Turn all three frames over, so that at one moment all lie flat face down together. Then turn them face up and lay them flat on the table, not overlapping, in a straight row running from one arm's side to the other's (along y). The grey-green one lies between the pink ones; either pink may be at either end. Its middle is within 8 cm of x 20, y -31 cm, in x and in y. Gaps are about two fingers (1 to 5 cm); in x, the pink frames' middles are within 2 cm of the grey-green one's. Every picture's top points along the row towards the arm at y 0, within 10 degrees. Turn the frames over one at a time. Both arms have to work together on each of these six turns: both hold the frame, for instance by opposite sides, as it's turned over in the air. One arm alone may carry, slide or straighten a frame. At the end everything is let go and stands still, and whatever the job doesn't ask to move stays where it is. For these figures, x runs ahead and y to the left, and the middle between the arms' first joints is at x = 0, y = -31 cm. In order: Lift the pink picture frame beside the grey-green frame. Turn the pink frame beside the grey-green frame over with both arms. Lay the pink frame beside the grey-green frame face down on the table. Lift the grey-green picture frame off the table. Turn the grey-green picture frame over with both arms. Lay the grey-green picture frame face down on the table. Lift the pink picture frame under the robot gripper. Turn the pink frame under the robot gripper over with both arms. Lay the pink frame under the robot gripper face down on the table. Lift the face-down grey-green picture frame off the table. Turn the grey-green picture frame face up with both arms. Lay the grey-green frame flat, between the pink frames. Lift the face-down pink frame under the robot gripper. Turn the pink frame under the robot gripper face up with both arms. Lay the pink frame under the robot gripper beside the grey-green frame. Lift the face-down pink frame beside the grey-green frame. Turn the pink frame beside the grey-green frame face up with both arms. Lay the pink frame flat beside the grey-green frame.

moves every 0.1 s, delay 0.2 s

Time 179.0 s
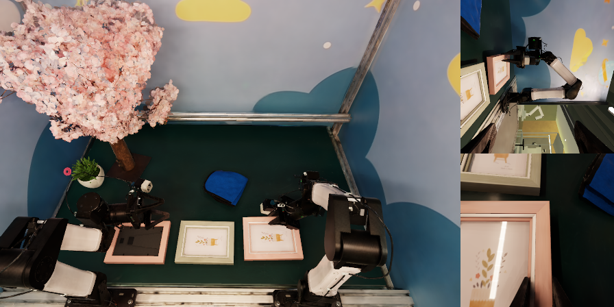C550 R535707346436577503499495600025 L451670339599500510500400502083

R498504488493501503490
R499502490494501502490
R499500492496501502490
R499500495
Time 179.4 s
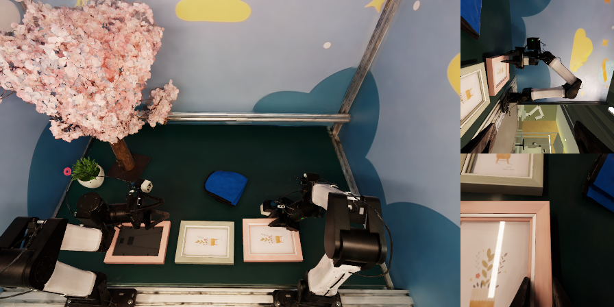C550 R535708344434575501500498600025 L451670339599500510500400502083

R500500497
hold
hold
hold
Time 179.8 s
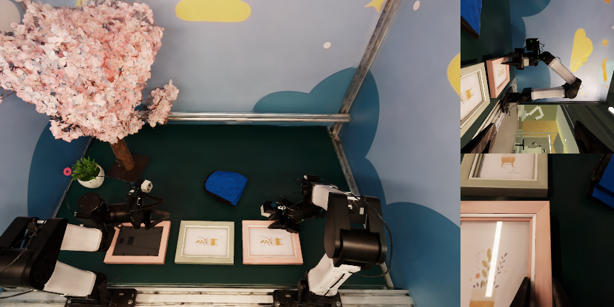C550 R535708342433574500501501600025 L451670339599500510500400502083

hold
R498502502
R496504503
R496505503
R498506503
R498509503
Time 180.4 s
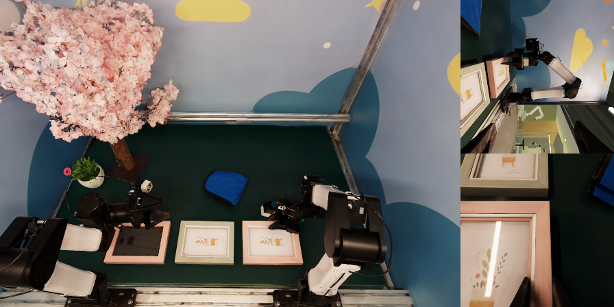C550 R535708342433574499501502600025 L451670339599500510500400502083

R498513504
R498511505501500499516
R498506505502500499516
R499504505502500499514
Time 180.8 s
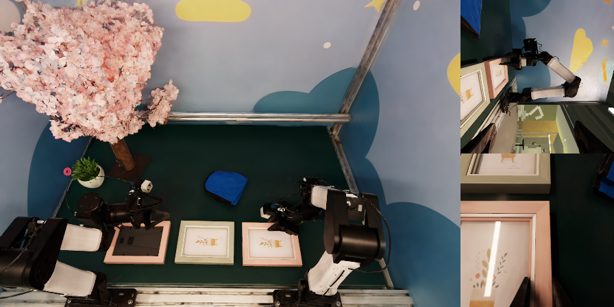C550 R535711342433574498501503600025 L451670339599500510500400502083

R500504506503500498500
R501505506503499497500
R502505505503499497500
R502488504502499497510
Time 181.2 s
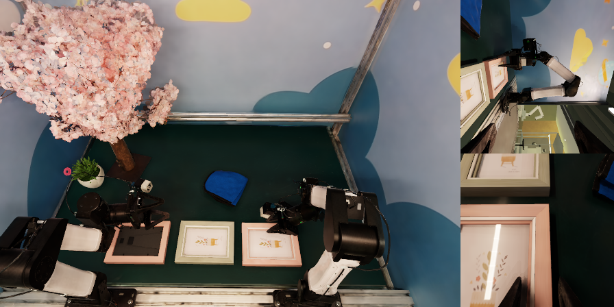C550 R534711342431573498502504600039 L451670339599500510500400502083

R502470503502500497510
R502471503501500497505
R503477502502500497500
R503490498
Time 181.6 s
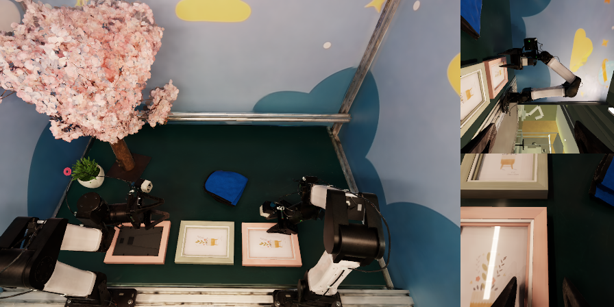C550 R534706344432573501502501600049 L451670339599500510500400502083

R502496496498500498500
R503497498
R503497499
R503497500
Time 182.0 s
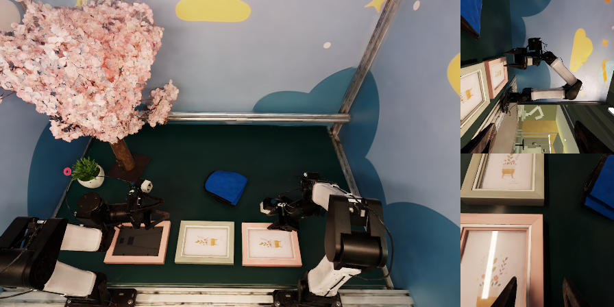C550 R534704343432573500502502600049 L451670339599500510500400502083

R502496502
R502497503
R501498502
hold
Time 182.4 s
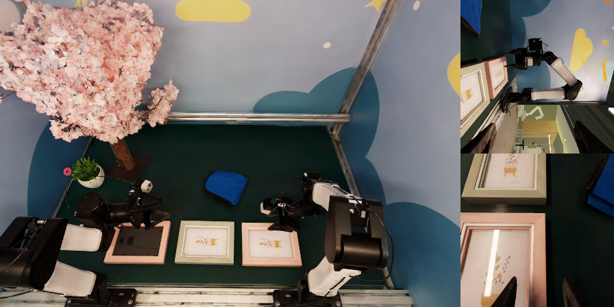C550 R534704343433574499502502600049 L451670339599500510500400502083

hold
hold
R500493501508498503535 L495495500507498504465
R500486501515496505535 L489490500514496508465
R498481501522495508519 L484493501521496512481
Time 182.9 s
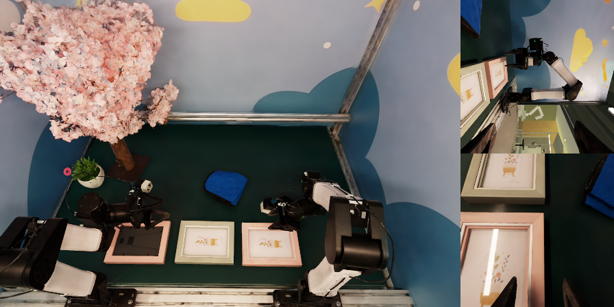C550 R534703343433574500501501600057 L451671339599501510500400502076

R496480500526494510500 L482505503520497515500
R494480501528494511500 L481523503516500517500
R492479502529495511500 L479529499517502519500
R490479503530496511500 L478528495522506521500
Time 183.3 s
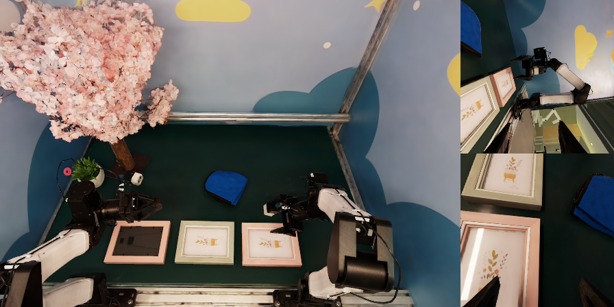C550 R535698343430571512499482598084 L446666341598506517509402482049

R488479503531496511500 L478527493525509523500
R485480504531496510500 L478528490527513524500
R484480505531496509500 L477527488529517525500
R483480505532496508500 L477526488530521525500
